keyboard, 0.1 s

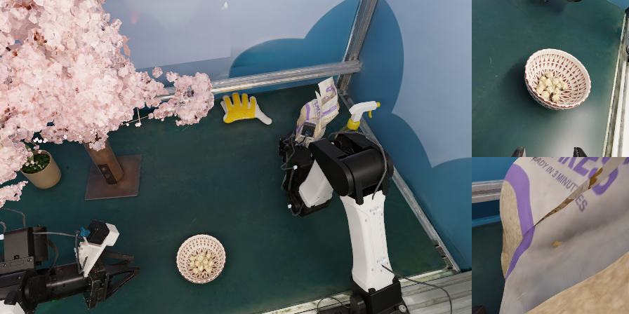R 214 747 635, 33 11 94, 94 -2 -34, 92. L -209 668 231, 78 49 39, 58 -32 -75, 34. Camera 807, 0 80 60, 100 -1 0

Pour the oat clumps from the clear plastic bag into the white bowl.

R> x4
